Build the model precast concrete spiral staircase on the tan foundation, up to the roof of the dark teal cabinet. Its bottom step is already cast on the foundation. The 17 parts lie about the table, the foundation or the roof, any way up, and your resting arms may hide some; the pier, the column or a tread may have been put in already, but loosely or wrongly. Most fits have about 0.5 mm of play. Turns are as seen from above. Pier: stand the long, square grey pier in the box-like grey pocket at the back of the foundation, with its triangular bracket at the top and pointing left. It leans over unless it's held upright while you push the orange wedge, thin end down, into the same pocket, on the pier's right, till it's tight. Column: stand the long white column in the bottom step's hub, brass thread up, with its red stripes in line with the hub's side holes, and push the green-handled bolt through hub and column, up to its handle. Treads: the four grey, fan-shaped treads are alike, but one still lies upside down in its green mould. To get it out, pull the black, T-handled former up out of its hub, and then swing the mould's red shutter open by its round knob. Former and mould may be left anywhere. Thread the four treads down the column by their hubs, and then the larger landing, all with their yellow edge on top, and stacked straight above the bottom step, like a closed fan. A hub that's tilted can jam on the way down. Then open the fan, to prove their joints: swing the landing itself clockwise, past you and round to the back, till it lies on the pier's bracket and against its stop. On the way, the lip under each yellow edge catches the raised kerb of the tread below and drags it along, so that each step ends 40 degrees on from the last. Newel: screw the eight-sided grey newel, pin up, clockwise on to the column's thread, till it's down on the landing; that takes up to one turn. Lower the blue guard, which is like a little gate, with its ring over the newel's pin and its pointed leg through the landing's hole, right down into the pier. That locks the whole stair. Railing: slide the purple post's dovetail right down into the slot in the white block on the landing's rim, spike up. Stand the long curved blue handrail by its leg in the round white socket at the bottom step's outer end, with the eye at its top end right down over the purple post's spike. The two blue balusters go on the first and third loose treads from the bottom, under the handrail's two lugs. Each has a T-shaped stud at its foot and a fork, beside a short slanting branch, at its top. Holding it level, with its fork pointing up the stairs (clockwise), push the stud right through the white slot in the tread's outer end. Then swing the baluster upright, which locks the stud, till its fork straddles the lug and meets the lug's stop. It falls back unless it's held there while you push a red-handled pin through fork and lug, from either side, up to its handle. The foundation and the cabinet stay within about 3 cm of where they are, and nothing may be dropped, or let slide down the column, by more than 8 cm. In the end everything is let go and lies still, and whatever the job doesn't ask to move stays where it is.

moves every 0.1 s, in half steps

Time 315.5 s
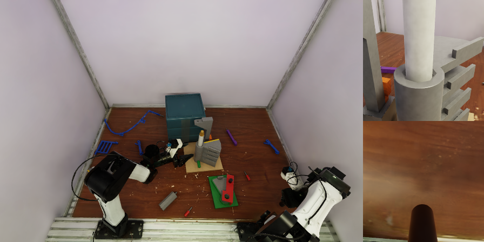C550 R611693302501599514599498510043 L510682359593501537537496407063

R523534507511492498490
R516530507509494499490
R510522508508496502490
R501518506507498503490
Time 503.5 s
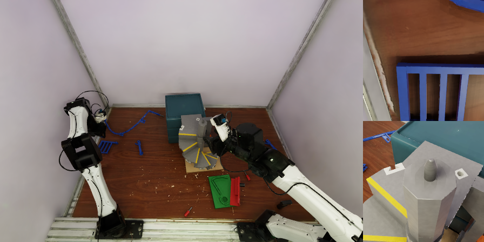C550 R526643355445543572579498562056 L382700390498600508599503486056

L494512471485498498500
L495514468485498498500
L495514468485498498500
L497512472486498497500
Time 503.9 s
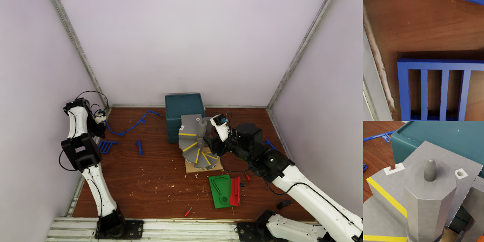C550 R526643355445543572579498562056 L382701389498600505599503486056

L498510478489500497500
L502506487492500498500
L501500494
L501496502
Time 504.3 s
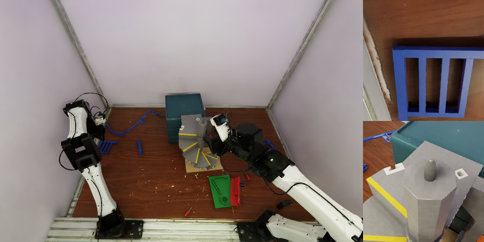C550 R526643355445543572579498562056 L382702386499600500599501486056

L501496502
L501496502
hold
hold
L499522510506502499500
